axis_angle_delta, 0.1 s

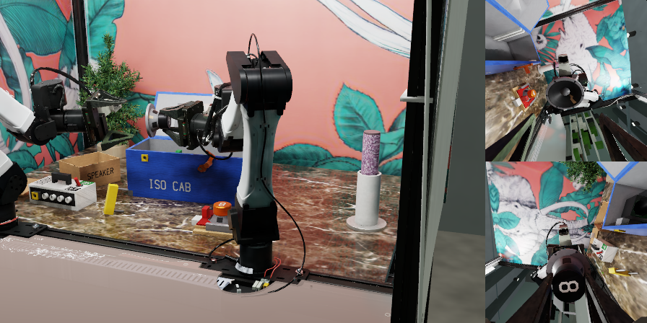R 232 0 233, 19 98 2, 17 -1 -98, 42. L 209 98 232, 24 -97 6, -28 -1 96, 91. Camera -973 -642 518, 90 34 -27, 35 -94 0

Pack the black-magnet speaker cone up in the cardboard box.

right position: 0.0 -0.1 0.2; rotation: 0.02 -1.00 -0.05 0.6; gripper: 0.0
left position: 0.0 0.0 0.0; rotation: -0.23 -0.97 0.07 0.1; gripper: 9.3
